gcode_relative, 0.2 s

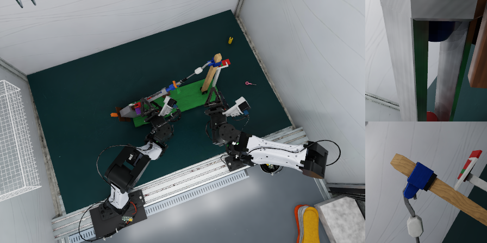R 265 -216 280, 96 -29 4, -11 -47 -87, 58. L 375 47 135, 98 18 0, 8 -43 -90, 63. Camera 9 12 1093, 23 -8 -97, -34 -94 0

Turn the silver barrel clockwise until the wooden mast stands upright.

T1 G91 G1 X0.0 Y0.0 Z0.0 A0.0 B0.0 C0.0 S58.5
T2 G91 G1 X-0.4 Y0.3 Z-0.3 A0.0 B0.0 C0.0 S64.4
